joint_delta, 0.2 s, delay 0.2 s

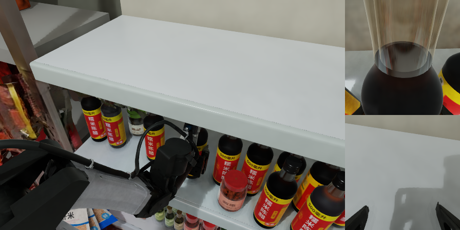R joints -19 67 103 -70 -15 -11, 274 -275 419, 85 -1 -52, 0 -100 1, 92. L joints -37 77 22 39 -20 -5, 333 50 142, 93 -27 -25, -29 -96 -1, 64. Camera -132 39 638, 76 12 -64, 16 -99 0

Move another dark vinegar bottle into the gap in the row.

L469584552588436486459
